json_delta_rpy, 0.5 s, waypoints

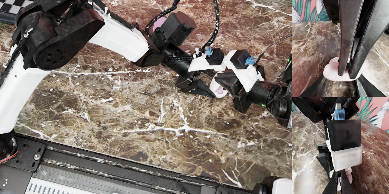R 278 -169 65, 39 80 -45, 91 -42 5, 5. L 288 -163 12, -16 -89 -43, -98 18 1, 57. Camera -94 -70 700, 40 10 -91, 23 -97 0

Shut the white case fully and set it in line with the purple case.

{"right": {"position": {"x": 7.4, "y": 5.4, "z": -1.4}, "rotation": {"roll": 0.0, "pitch": 0.1, "yaw": 1.0}, "grip": 0.06}, "left": {"rotation": {"roll": 0.0, "pitch": 0.0, "yaw": -0.1}, "grip": 0.57}}
